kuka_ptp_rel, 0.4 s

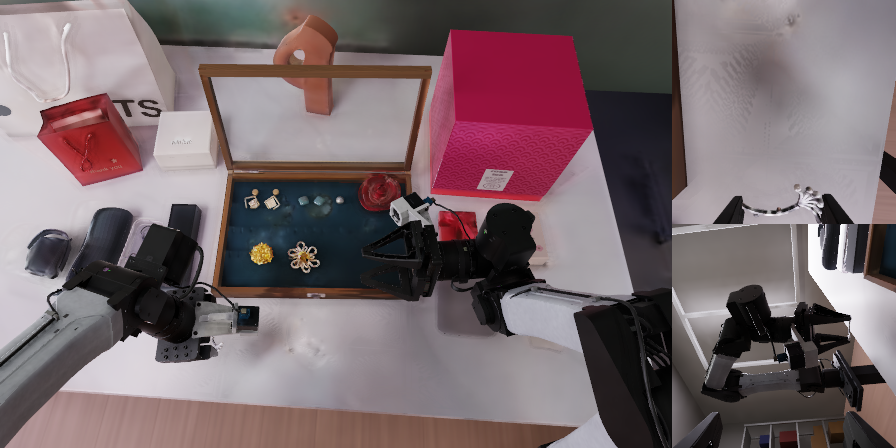R joints 12 99 36 60 -78 93, 293 -80 180, 0 100 -1, -11 -1 -99, 74. L joints -22 87 55 -51 14 70, 239 166 64, 2 -28 -96, -100 6 -4, 46. Camera 24 -13 807, 48 -3 -88, -7 -100 0

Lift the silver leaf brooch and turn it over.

R: GRIP(74.4)
L: PTP_REL {A1 2.94, A2 0.74, A3 0.59, A4 5.39, A5 15.84, A6 -0.60}
L: GRIP(39.6)
